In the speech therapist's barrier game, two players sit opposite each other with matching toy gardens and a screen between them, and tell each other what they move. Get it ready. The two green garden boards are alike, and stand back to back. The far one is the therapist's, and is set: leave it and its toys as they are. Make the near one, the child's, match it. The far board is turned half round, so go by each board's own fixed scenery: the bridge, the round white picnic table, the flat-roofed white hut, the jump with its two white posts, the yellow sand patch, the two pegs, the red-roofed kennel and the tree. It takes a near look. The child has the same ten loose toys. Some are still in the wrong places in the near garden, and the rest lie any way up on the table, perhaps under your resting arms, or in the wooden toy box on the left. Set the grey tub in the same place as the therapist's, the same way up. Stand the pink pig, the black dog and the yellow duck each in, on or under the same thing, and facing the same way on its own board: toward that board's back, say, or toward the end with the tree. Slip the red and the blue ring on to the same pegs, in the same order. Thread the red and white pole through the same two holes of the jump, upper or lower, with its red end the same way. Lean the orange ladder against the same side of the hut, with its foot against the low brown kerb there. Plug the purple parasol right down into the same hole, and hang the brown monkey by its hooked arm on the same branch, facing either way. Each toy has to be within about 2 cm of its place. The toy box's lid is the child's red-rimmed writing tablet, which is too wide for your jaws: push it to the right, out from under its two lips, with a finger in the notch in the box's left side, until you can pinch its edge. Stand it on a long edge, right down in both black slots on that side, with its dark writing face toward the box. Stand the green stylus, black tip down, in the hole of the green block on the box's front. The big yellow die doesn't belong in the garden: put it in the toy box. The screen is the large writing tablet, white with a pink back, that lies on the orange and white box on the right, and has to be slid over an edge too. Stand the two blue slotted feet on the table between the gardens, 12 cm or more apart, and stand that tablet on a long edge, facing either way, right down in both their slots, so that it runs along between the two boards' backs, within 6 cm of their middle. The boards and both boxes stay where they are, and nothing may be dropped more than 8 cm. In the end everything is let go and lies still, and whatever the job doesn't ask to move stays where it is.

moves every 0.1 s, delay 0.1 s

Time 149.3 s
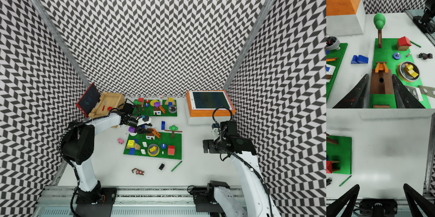C549 R561659316501594535600499500090 L475670350585553492491501400047

L508514501499498503500
L506512501500498503500
L505513500500498504500
L506514500500499504500
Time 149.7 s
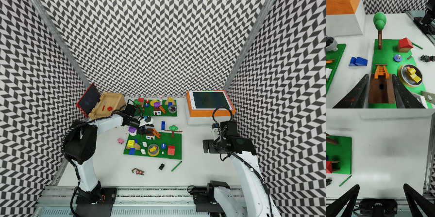C549 R561659316501594535600499500090 L478672350585552493491500400047

L507515500500499504500
L505514500500499503500
L503512500
L501510501
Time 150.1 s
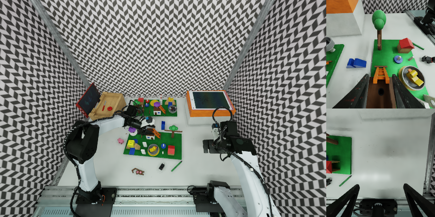C549 R561659316501594535600499500090 L480673350585552492491500400047

L500509500500499503500
L500509500500499503500
L500509500500500503500
L500509500500500503500
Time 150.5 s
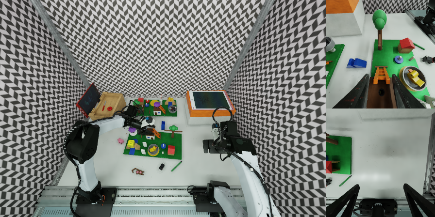C549 R561659316501594535600499500090 L480674350585552492491500400047

L500506500
L499503500
hold
hold
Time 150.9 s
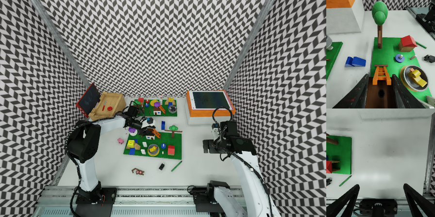C549 R561659316501594535600499500090 L480676350584554492491500400047

hold
hold
L500499500500500500471
L500499500500500500471
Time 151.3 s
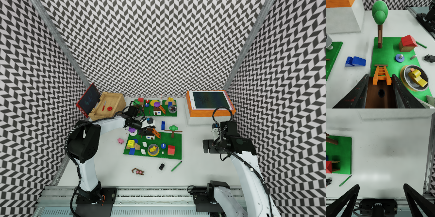C549 R561659316501594535600499500090 L480676350584554493491500400041

L500499500500500500484
L500499500500500500490
L500499500500500500490
L500499500500500500490
L499482499
L497465498500500502490
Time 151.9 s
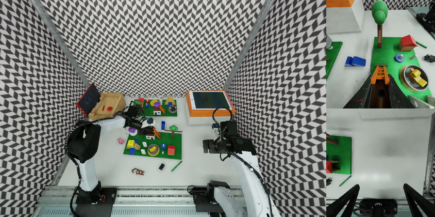C549 R561659316501594535600499500090 L480676350584554492491499400030

L494453496499500505490
L492443495501500506490
L486436491501499510490
L480437485499498515490
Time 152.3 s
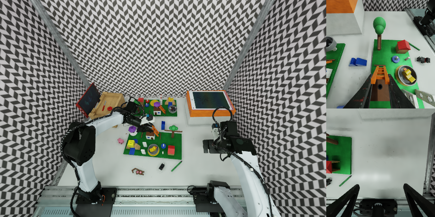C549 R561659316501594535600499500090 L478666350581558492492497400030

L474436480500498520490
L469437475502498523490
L466446473504498525490
L464455474506498526490
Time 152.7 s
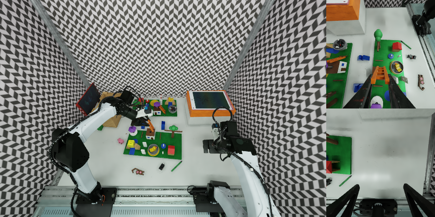C549 R561659316501594535600499500090 L473646347570571495494500400030

L468477483506498527490
L471494492506498527490
L478512505506498526490
L484522515507497525490
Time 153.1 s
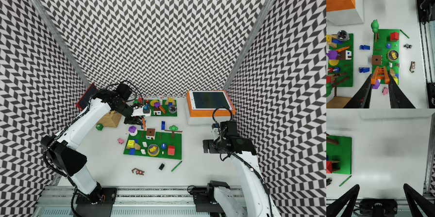C549 R561659316501594535600499500090 L466637343554584501494505400030

L491534519504498522490
L495543518501498520490
L497544517500498517490
L498530514501498512490
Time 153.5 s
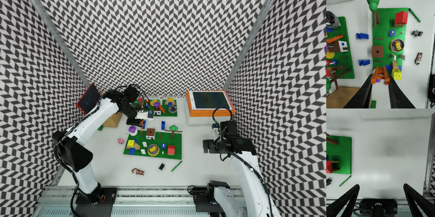C549 R561659316501594535600499500090 L463648346531595502492505400030

L499530512501498510490
L501530511501498509490
L502532510500499509490
L503530509499499508490
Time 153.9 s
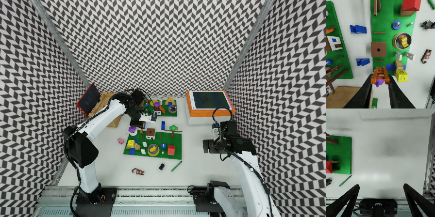C549 R561659316501594535600499500090 L463658349521598501491503400030

L502526508500499506490
L501520506500498505490
L500516505500498504490
L501514504500498504490
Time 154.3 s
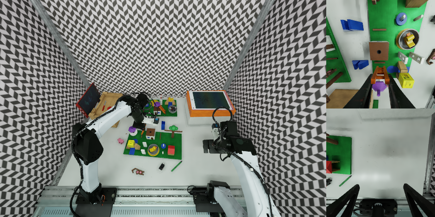C549 R561659316501594535600499500090 L464665350515599499490501401030

L501514504500499503490
L501514503500499503490
L501514502499499503490
L500514502499499503490
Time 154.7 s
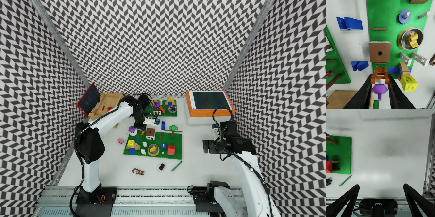C549 R561659316501594535600499500090 L464668350513599499489500401030

L500512502499499503490
L500508502
L500506501
L500504501
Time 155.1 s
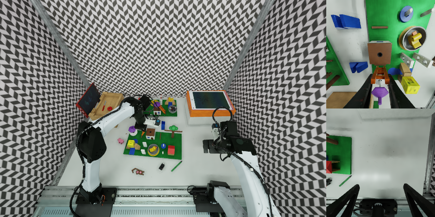C549 R561659316501594535600499500090 L464670351511599498489499401030

L500504502
L500504502
L500503501
L501502501
hold
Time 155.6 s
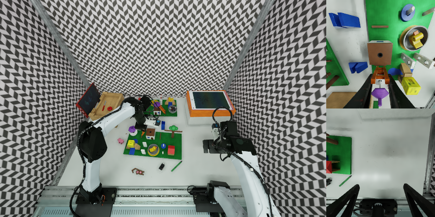C549 R561659316501594535600499500090 L464671351510599498490499401029

hold
hold
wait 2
L502503502502500499490
L504506504504500498490
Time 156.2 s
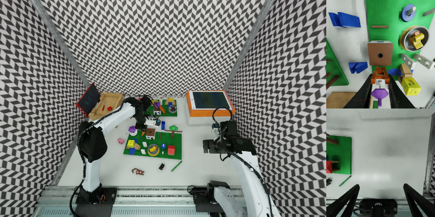C549 R561659316501594535600499500090 L464671351510599498490499400029

L503507503504500498490
L501506501503499499490
L500502502502499500490
L499500501
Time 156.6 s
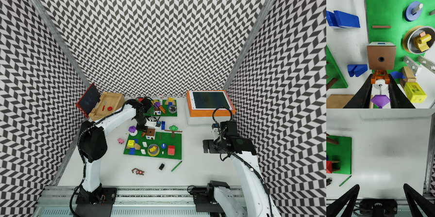C549 R561659316501594535600499500090 L465675351510599499491500400029

L500502499501500502490
L500504497500500504490
L500505496499500505490
L499505497499500504490
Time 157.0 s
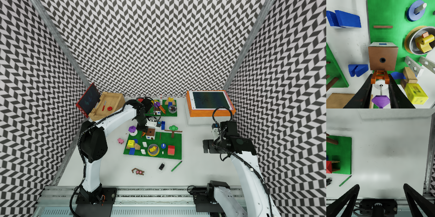C549 R561659316501594535600499500090 L465676352509600501491501400029

L499502499
hold
hold
hold
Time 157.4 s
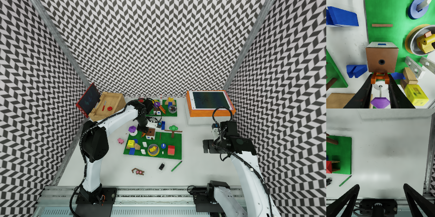C549 R561659316501594535600499500090 L465677351506600500491501400029

hold
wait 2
L500499499500500500523
L500499499500500500523
L500499500500500500517
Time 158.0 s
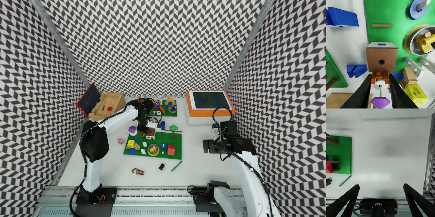C549 R561659316501594535600499500090 L465677351506600500491501400043

L499499500
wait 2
L494486493497502502500
L489473487495503504500
L486459491497504506500
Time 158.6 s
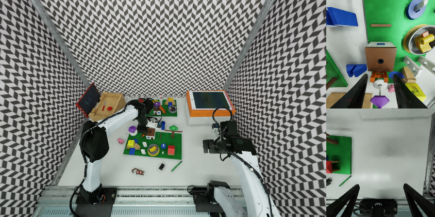C549 R561659316501594535600499500090 L465675351505600499491500400051

L485454495500505507500
L481465494503509513500
L478479491503513519500
L475493488503516524500
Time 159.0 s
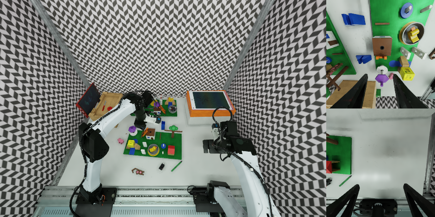C549 R561659316501594535600499500090 L462661351500600503487503401051

L475495491505517525500
L475495497508517524500
L473494500510518524500
L474490503512518523500
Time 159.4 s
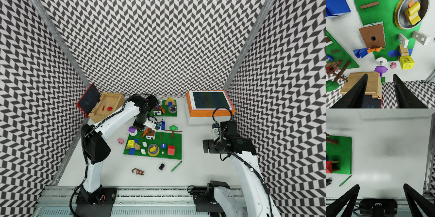C549 R561659316501594535600499500090 L458661348479597508470501404051

L477483507515518521500
L482481507515517519500
L484483504512517518500
L485490503509513515500
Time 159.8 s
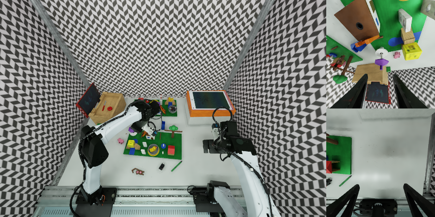C549 R561659316501594535600499500090 L453661348463591520456502410051

L485494504507509511500
L486495506506506508500
L488494506506505506500
L488494505505504506500
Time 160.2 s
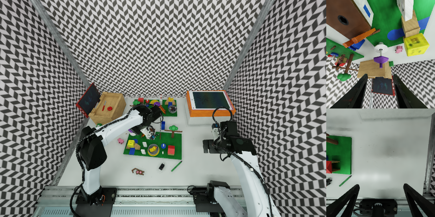C549 R561659316501594535600499500090 L450662348454584528446499416051

L488495504505504506500
L489494503504503505500
L491492502504503503500
L493490502504502502500
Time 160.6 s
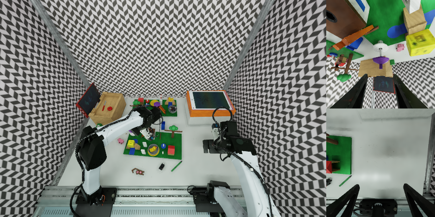C549 R561659316501594535600499500090 L448663349450581531444497417051

L494490501503502501500
L494490501503501501500
L494490501503501501500
L495491500
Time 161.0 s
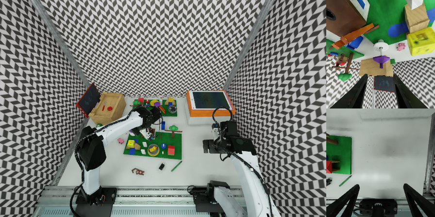C549 R561659316501594535600499500090 L448663349450581532443498418051

L496494500
L498498500
hold
hold
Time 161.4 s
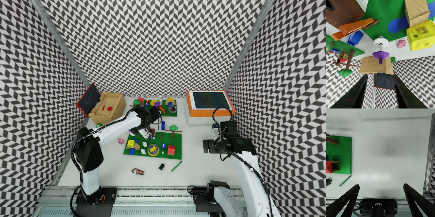C549 R561659316501594535600499500090 L447660349450580534443500418051

L500502500
L500502500
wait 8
L496509506501500500476
L493515511502500500476
L493514511502500500486
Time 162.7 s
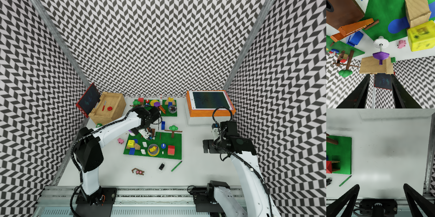C549 R561659316501594535600499500090 L447661349450580535442500418042

L491511513
L492509512
L491510509
L493506508501499500500
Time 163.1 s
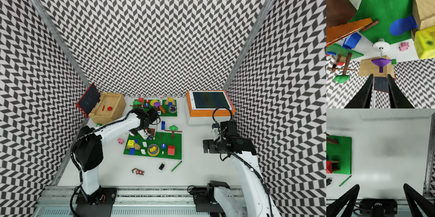C549 R561659316501594535600499500090 L444667351450579534442499418028

L494503507
L494503507
L493505507
L493505505
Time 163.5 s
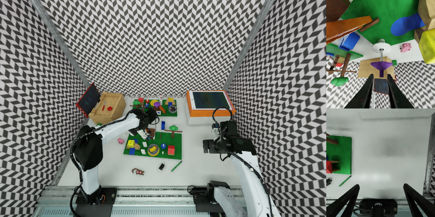C549 R561659316501594535600499500090 L443669353450579534443499418028

L494503504
L494503504500500501500
L494502503
L495500503
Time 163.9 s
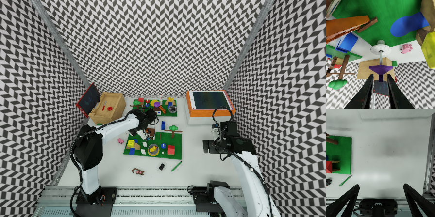C549 R561659316501594535600499500090 L442671353450579534443499418028

L496499503
L496499502
L496499502
L496499502
L497499502
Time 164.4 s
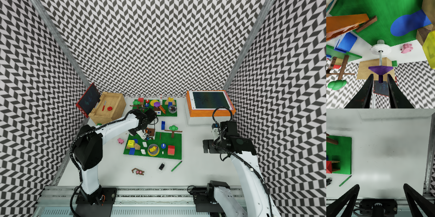C549 R561659316501594535600499500090 L441671353449579534442498418028

L498499501
hold
hold
hold
L500500500500500500472
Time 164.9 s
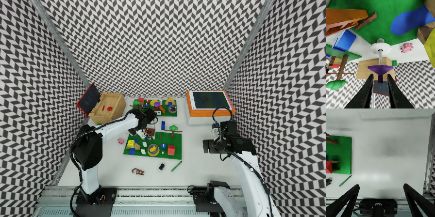C549 R561659316501594535600499500090 L441671354449579534443498418028

L500499500501500500472
L501501499500499499488
L503503499499499498492
L503503499499499498492
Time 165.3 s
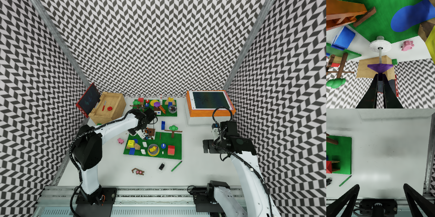C549 R561659316501594535600499500090 L440670354448578535443498418008

L503503499499499498492
L502486496498500499492
L500470493496500500492
L505463494495502500492
L509462494494504501492
L519471502495508500492
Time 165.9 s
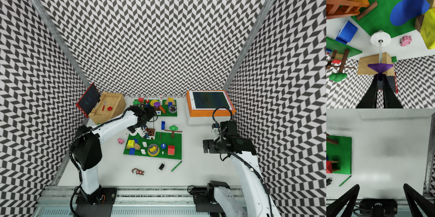C549 R561659316501594535600499500090 L441663354449579534443498418008

L526477510496511501492
L532485516496514502492
L526493511495512503492
L527490508497513502492
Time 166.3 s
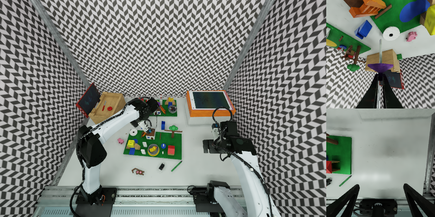C549 R561659316501594535600499500090 L449654359454581538437501422008

L530485506499514501492
L538480508502516500492
L532484506502514501492
L538482497503517501492
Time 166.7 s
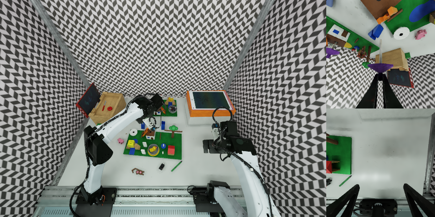C549 R561659316501594535600499500090 L457650362460581544429503429008

L544477490504521500492
L543487480503523500492
L535497475503521500492
L522503476502517499492
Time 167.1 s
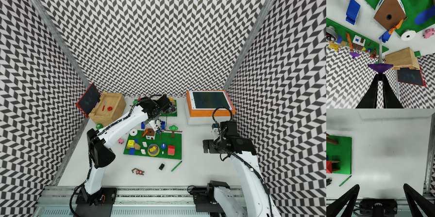C549 R561659316501594535600499500090 L470647358470580552416504445008

L511501485503511498492
L507499495504507497492
L502501498504504499492
L501501498503503500492
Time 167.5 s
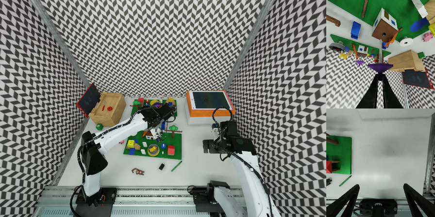C549 R561659316501594535600499500090 L473651352474581553411502455008

L501499498503503500492
L500496499504503499492
L499494499504503499492
L499494499504502499492
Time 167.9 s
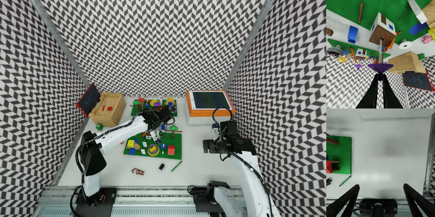C549 R561659316501594535600499500090 L472656351474581553410500456008

L500494499504502500492
L500493499503502500492
L500492500503502500492
L500492500503502500492
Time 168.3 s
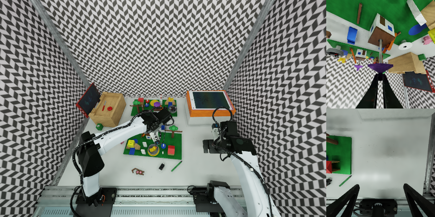C549 R561659316501594535600499500090 L472656351474581553410501456008

L500493500503502500492
L501492500503502500492
L501492500503502501492
L500493500
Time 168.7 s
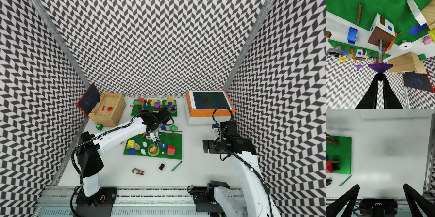C549 R561659316501594535600499500090 L471656351475580554410501457008

L499493501
L500494501
L501495500
L501498500
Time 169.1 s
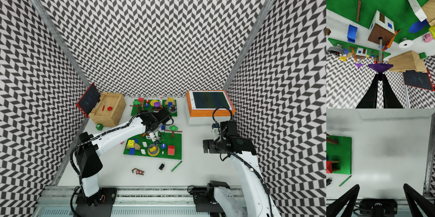C549 R561659316501594535600499500090 L471655351475579555409501457008

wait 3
L501502502
L501503503499499500492
L501503503
L501503503
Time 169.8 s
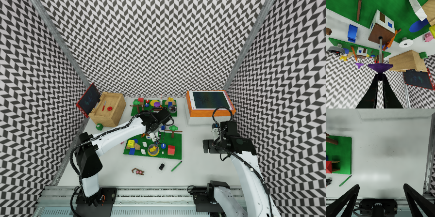C549 R561659316501594535600499500090 L471655351475579556409501458008

L501504502
L501505501
L501505501
L501506500
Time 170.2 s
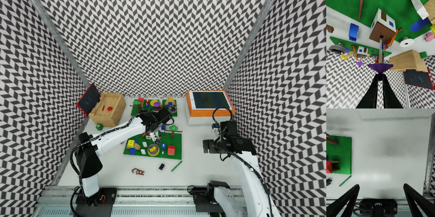C549 R561659316501594535600499500090 L472654351475579557409502458008

L501507500
L501506499
L501503500
hold
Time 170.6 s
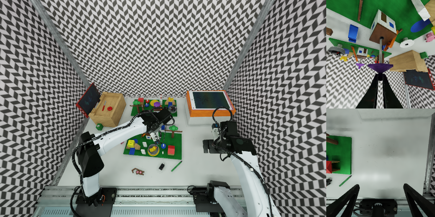C549 R561659316501594535600499500090 L472655351475579556409501458008

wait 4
L500502499
L499503500
L498503500
L498503499
L498502499
L498503499
L498503499
L498503499
L498502499
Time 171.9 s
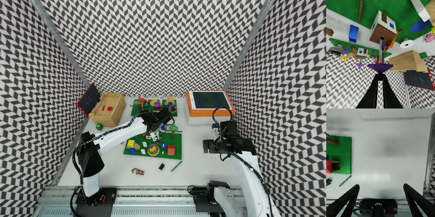C549 R561659316501594535600499500090 L472655351475579556409501458008

hold
hold
hold
hold
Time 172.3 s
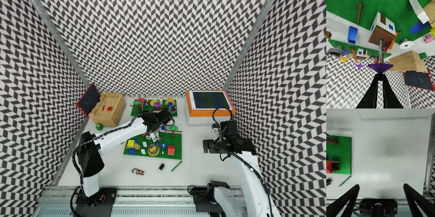C549 R561659316501594535600499500090 L472656351474579555409500458008

L499498500
L499498500
L499498500
L499498500
L499498500
L499498500
L499498500
L499498500
L499498500
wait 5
